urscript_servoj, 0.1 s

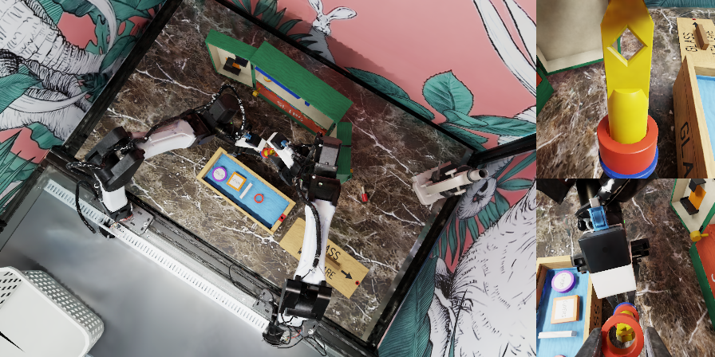R joints 21 109 94 -46 -48 -47, 377 -28 202, 5 80 -59, 99 -12 -8, 29. L joints -20 113 66 0 53 41, 376 17 100, 9 -90 -43, -100 -10 0, 15. Camera 203 -116 1229, 10 7 -99, 53 -85 0
servoj([0.3706, 1.8964, 1.6477, -0.8062, -0.8383, -0.8196]) # right
rq_move(175) # right
servoj([-0.3501, 1.9684, 1.1556, -0.0017, 0.9299, 0.7232]) # left
rq_move(214) # left

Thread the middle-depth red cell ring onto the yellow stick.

servoj([0.3787, 1.9111, 1.6137, -0.7533, -0.8320, -0.8069]) # right
rq_move(186) # right
servoj([-0.3501, 1.9684, 1.1556, -0.0031, 0.9298, 0.7232]) # left
rq_move(255) # left
